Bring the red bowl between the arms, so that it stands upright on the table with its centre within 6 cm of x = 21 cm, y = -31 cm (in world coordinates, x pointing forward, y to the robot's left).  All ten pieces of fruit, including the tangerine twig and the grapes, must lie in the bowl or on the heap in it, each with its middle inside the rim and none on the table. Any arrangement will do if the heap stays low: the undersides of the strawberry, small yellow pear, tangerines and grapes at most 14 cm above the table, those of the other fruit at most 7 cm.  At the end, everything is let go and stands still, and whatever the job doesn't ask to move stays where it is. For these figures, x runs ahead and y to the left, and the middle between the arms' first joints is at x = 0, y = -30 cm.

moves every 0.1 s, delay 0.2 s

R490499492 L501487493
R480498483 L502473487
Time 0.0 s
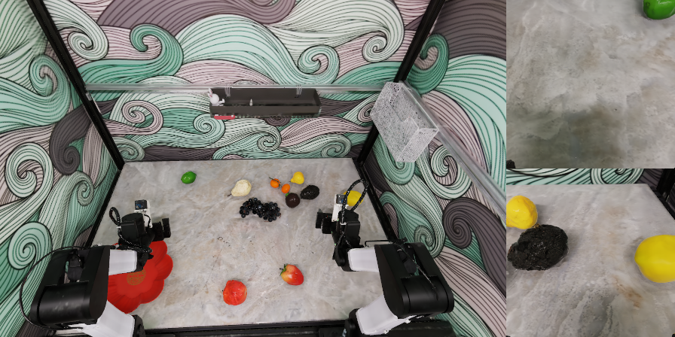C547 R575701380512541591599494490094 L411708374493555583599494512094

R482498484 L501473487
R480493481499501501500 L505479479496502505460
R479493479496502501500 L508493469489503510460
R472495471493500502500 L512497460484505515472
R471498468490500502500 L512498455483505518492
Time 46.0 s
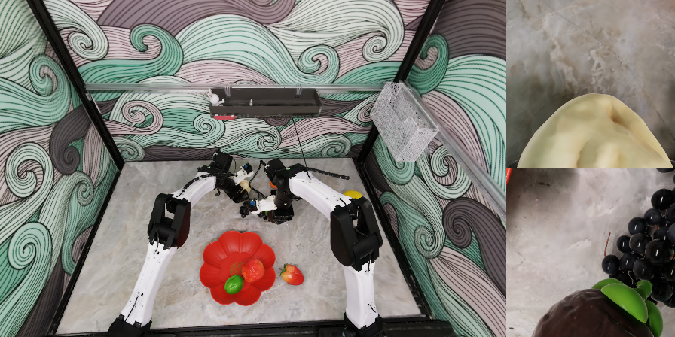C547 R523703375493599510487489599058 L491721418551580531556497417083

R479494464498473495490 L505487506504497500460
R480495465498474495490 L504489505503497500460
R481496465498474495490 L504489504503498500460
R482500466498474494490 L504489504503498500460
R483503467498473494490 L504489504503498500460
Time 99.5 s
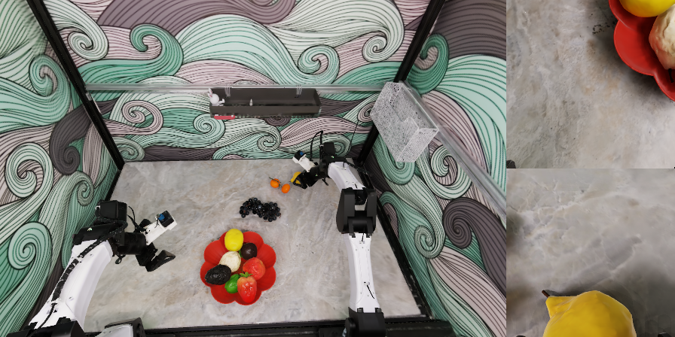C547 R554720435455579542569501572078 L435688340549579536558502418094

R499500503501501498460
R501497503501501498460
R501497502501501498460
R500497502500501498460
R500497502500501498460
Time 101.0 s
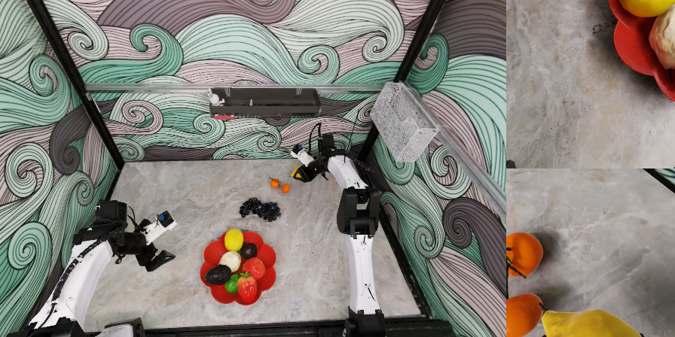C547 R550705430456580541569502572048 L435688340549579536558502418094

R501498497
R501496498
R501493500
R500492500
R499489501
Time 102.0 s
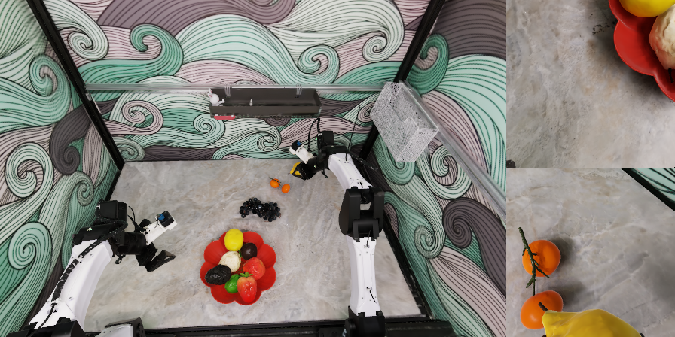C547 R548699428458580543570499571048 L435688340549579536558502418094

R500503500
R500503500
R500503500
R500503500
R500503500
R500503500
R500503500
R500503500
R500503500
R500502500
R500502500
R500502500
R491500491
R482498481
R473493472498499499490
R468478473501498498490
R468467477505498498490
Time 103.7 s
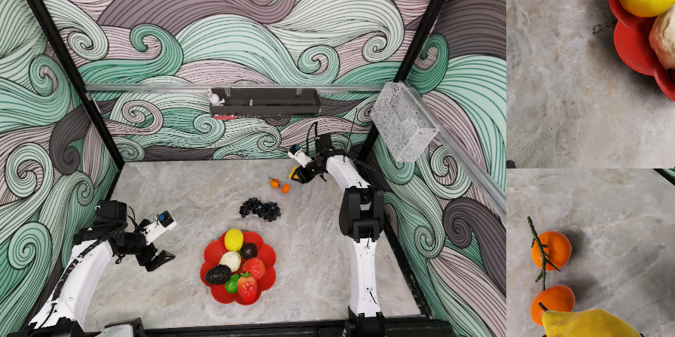C547 R546703423458582539570502571048 L435688340549579536558502418094

R472470475504499498490
R475478473502499498490
R475484473501500497490
R474487472500500497490
R473487472500500497490
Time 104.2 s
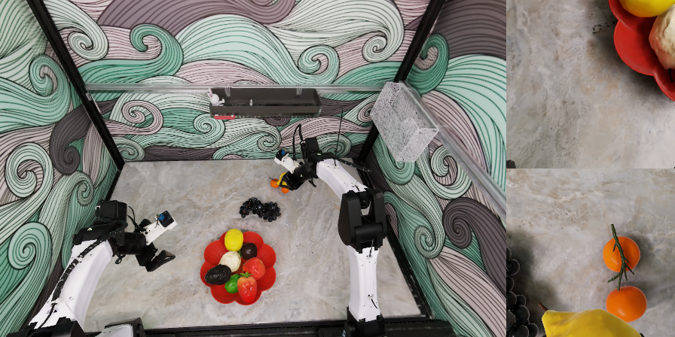C547 R532697411458583536566501575048 L435688340549579536558502418094

R473485472501499497490
R475486472501500497490
R475487471501500497490
R475488471501500497490
R475490472501500497490
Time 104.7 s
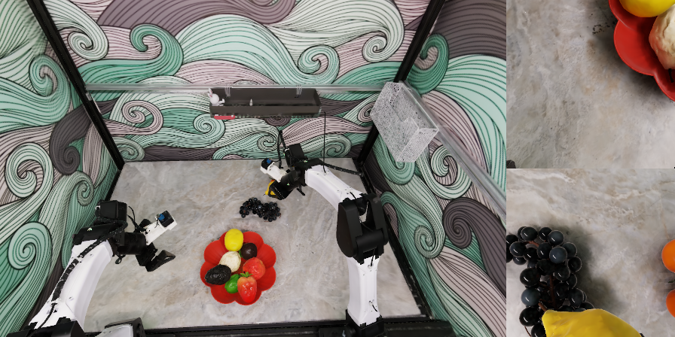C547 R520696398460586531563501578048 L435688340549579536558502418094

R474490472500500497490
R475491472500500497490
R475491470500500497490
R477492468499501497490
R477492468499501497490
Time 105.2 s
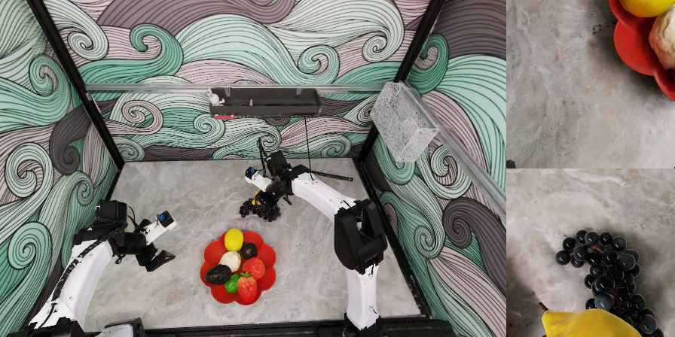C547 R507695386462588528559500581048 L435688340549579536558502418094

R478493468498501497490
R478494467498501496490
R478494467498501496490
R479494467498501496490
R479492468498501497490
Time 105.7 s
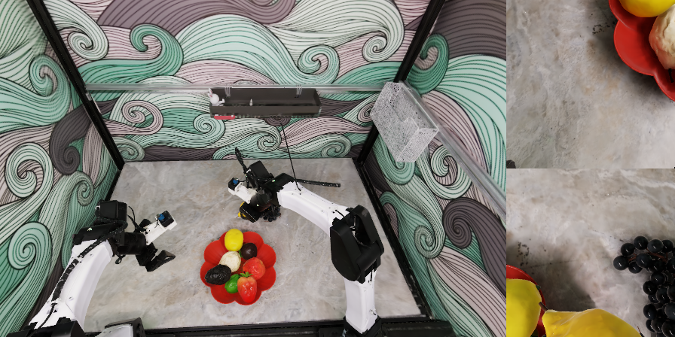C547 R494694373464590525556500583048 L435688340549579536558502418094

R479490470498501497490
R477489471499501497490
R475488472500500497490
R474492472499500497490
R475498472498501496490
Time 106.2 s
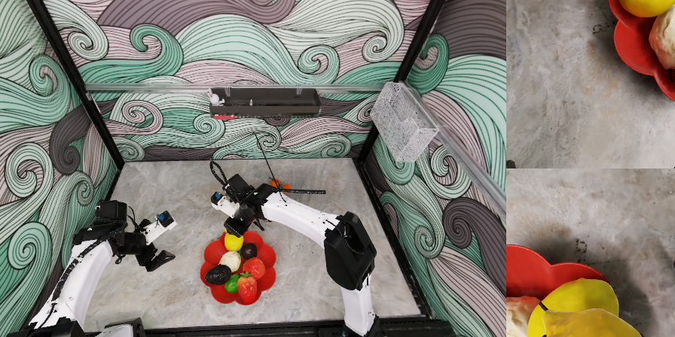C547 R483694358466592520552501585048 L435688340549579536558502418094

R477509474497501495490
R478519475497501494490
R484530479497501493490
R487536484497501494490
R492539494499501496490
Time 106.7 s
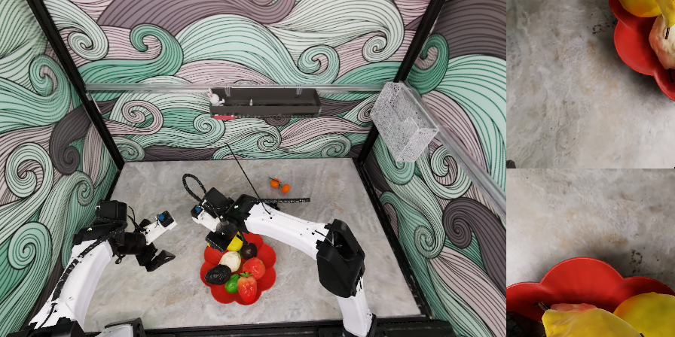C547 R471694345467593517548501587048 L435688340549579536558502418094

R497543501500502497490
R501541503500502497490
R500535504
R499522505
R499513504
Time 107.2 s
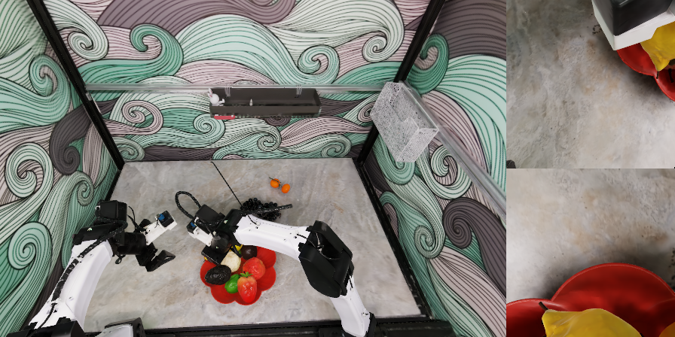C547 R469707341471595513548502588048 L435688340549579536558502418094

R501507503502501499519
R503505502501501498519
R504506501501501498517
R504506501
R505490501
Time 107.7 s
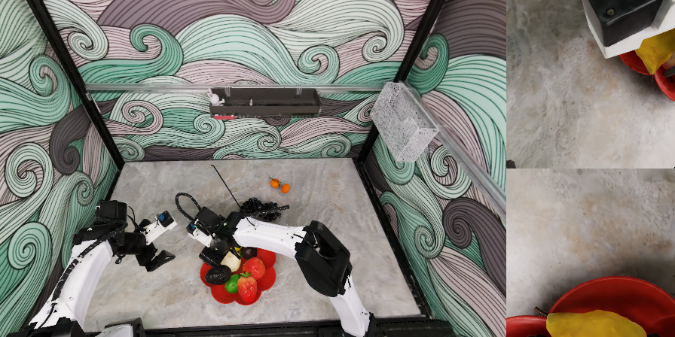C547 R468709342470594514548502587065 L435688340549579536558502418094

R505473501
R514462509501502498510
R522454518502503500510
R533462524502503500505
R540470529502503500500
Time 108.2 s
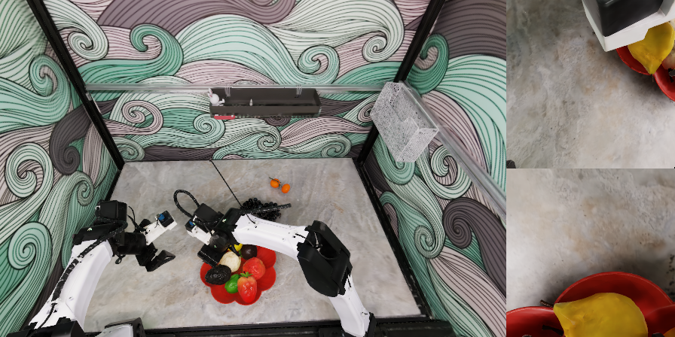C547 R468704343471595514549502587073 L435688340549579536558502418094

R539479530
R537488526502500500500
R537494522
R536497522501499500500
R534495524
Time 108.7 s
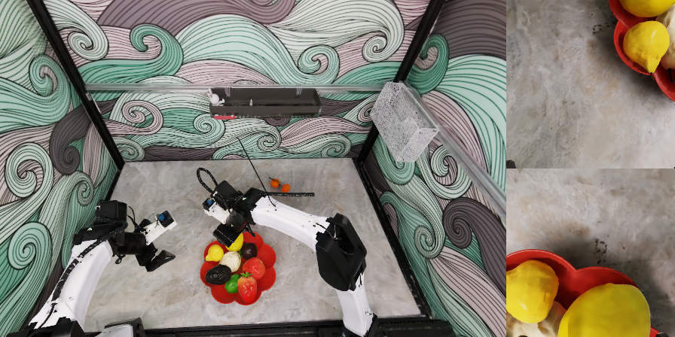C547 R481696356471594519555500584075 L435688340549579536558502418094

R533494525502499502500
R532492526503499503500
R532492526503499503500
R531492526503498503500
R531493526503498503500
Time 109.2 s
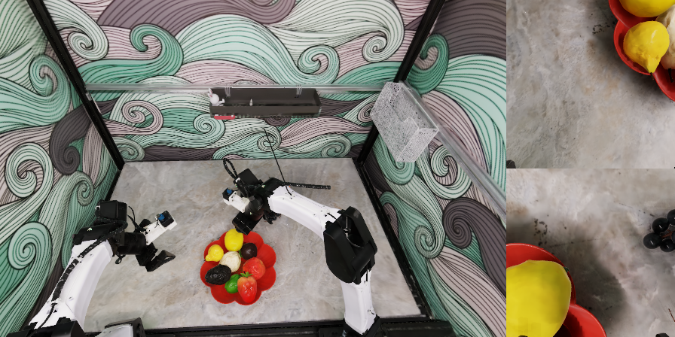C547 R495698367473594519558500582075 L435688340549579536558502418094

R531494525503498503500
R531495526503498503500
R531496527502498502500
R530497528502498502500
R528498528502498502500
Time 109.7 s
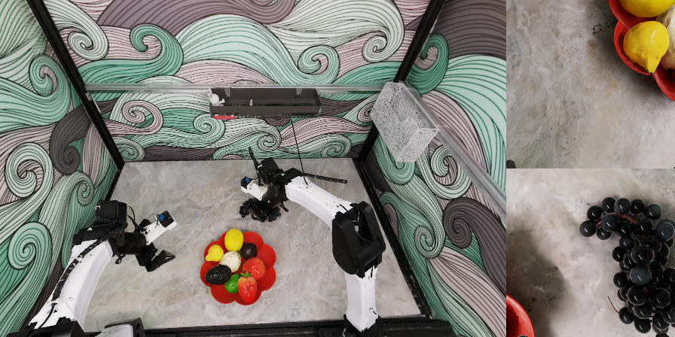C547 R509697379471593522560500580075 L435688340549579536558502418094

R529503527500498502500
R530506526499498501500
R530506526499499501500
R531505525
R531505525499499501500
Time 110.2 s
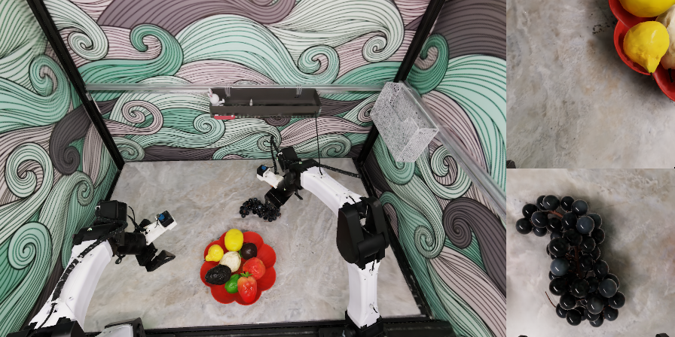C547 R522696392469591526562498578075 L435688340549579536558502418094

R530505524
R530506523498499502500
R528507520498498502500
R524507517497498502500
R520507513497498501500
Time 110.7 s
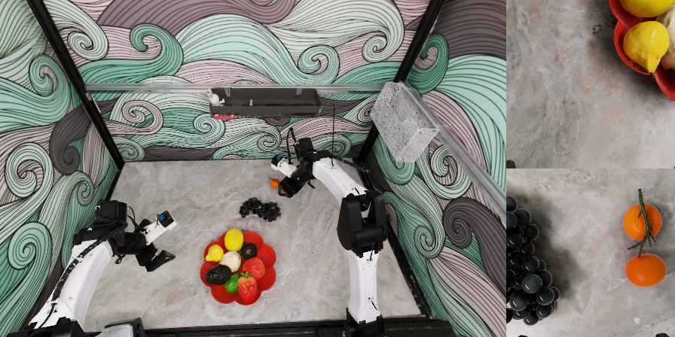C547 R535696404469590529565497576075 L435688340549579536558502418094

R511506506497497501500
R509506503497498501500
R508506502497498501500
R508506505497498502500
R508507504497498502500
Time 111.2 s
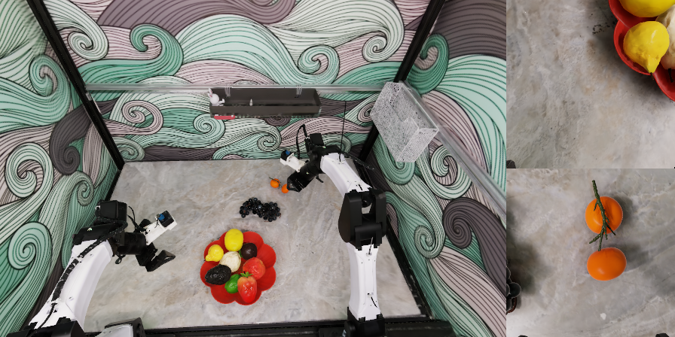C547 R542696410469590530566497576075 L435688340549579536558502418094

R509508503497499501500
R509508502497499501500
R507507503497499501500
R507506503497499501500
R506506501497499501500
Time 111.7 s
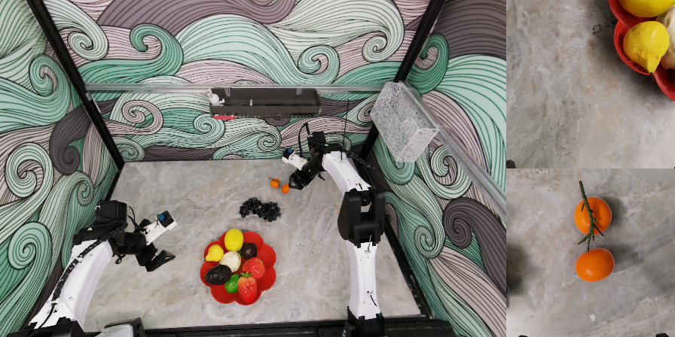C547 R544697413468590530565498576075 L435688340549579536558502418094

R504507498497499501500
R502507497497498501500
R501507497497498502500
R501507497497498502500
R501507497497499501500
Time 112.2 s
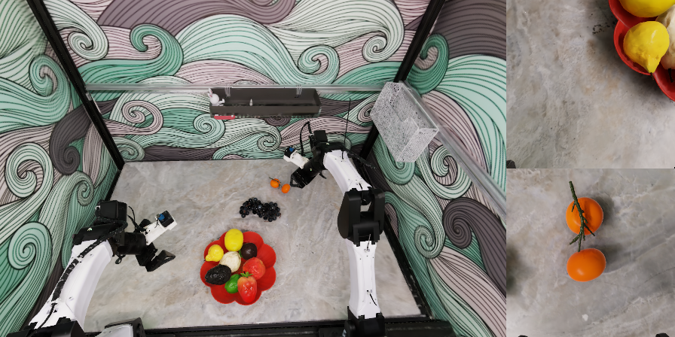C547 R546696415469590530565497576075 L435688340549579536558502418094

R501506498
R500504499
hold
hold
hold
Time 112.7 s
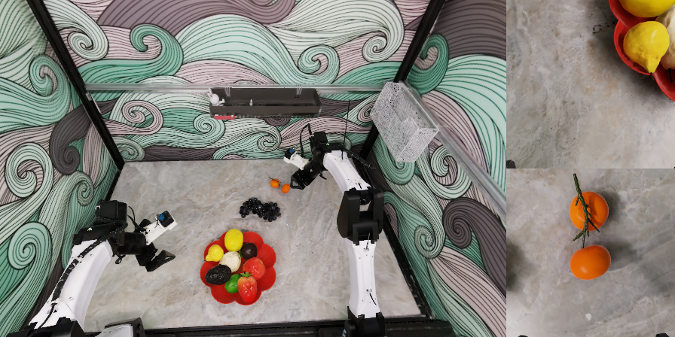C547 R546698414468591527565500576075 L435688340549579536558502418094

hold
R496510504
R492520508501499500500
R488530513
R487536515
R483538515
R480537515502499500500
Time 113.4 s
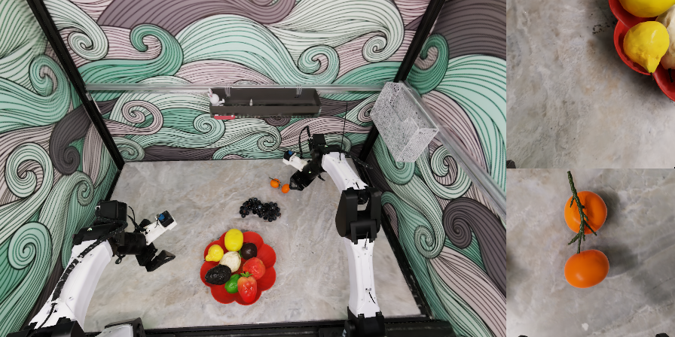C547 R545704416467591527564500576075 L435688340549579536558502418094

R481533516503500500500
R483530517504500500500
R486524516504501500500
R488519516504501500500
R491509513504502500500
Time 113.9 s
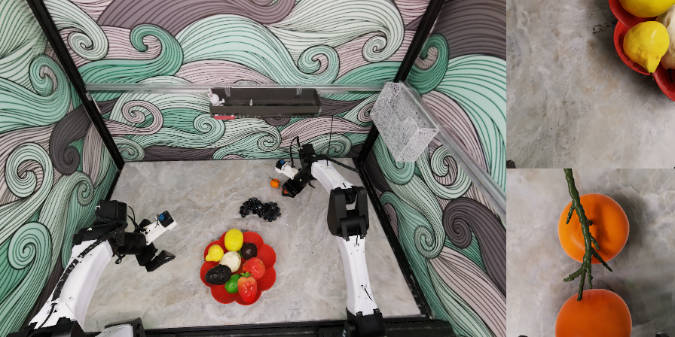C547 R540719419467591525563502578075 L435688340549579536558502418094

R494502510504502500500
R497498503502502500460
R499495500501502499460
R499495498500501499460
R499496498500501499460
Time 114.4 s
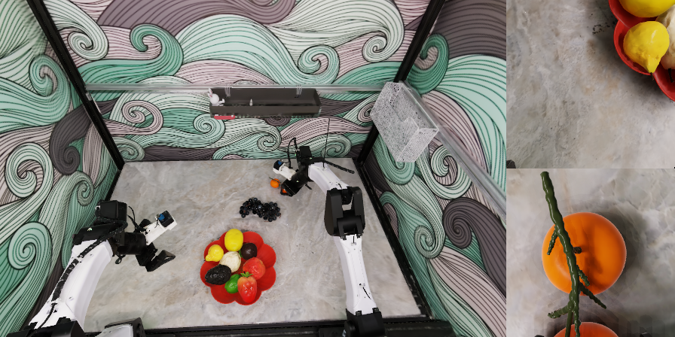C547 R538722422466590527563500578049 L435688340549579536558502418094

R499495499500501499462
R499495499500501499463
R499482498501501499463
R499468498
R495451492
